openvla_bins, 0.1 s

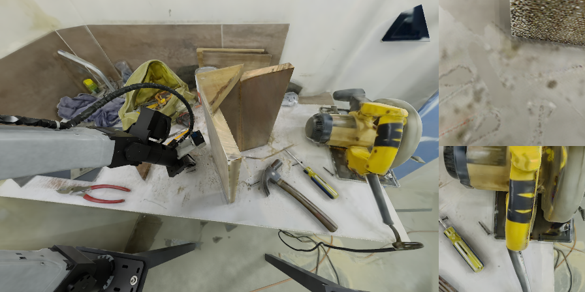R 392 -40 170, 9 9 99, 99 7 -10, 93. L -95 56 486, 51 26 82, 44 74 -51, 12. Camera 457, -6 -54 -84

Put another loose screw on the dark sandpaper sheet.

128 128 128 128 128 128 255 128 128 128 128 128 128 32
